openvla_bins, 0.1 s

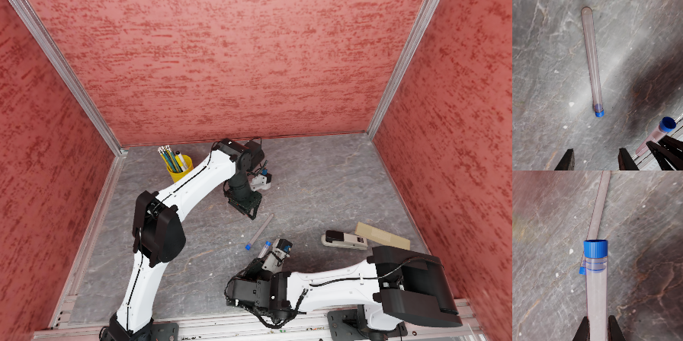R 8 272 733, -15 -13 98, 81 55 20, 14. L -23 135 774, 19 76 62, 71 33 -62, 34. Camera 816, -2 -62 -79

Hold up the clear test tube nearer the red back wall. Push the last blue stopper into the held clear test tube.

128 129 129 119 136 122 0 128 128 128 128 128 128 96
